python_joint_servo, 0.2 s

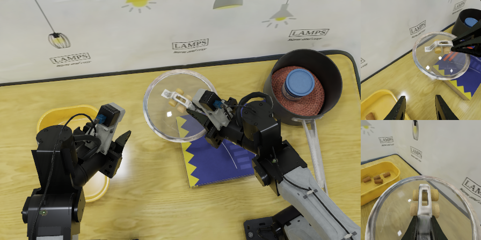R joints 20 62 29 9 -26 -11, 296 -44 180, 62 69 -36, 74 -67 0, 18. L joints -7 53 54 -44 27 22, 257 120 244, 59 -54 -61, -66 -75 2, 40. Camera 59 24 1056, 24 -4 -97, -16 -99 0
right.servo_j([0.345, 1.088, 0.511, 0.164, -0.458, -0.192])
right.gripper.move(0.018)
left.servo_j([-0.122, 0.926, 0.945, -0.773, 0.479, 0.383])
left.gripper.move(0.040)

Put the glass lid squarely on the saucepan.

right.servo_j([0.121, 0.923, 0.465, 0.042, -0.511, -0.246])
right.gripper.move(0.000)
left.servo_j([-0.038, 0.891, 0.860, -0.689, 0.684, 0.499])
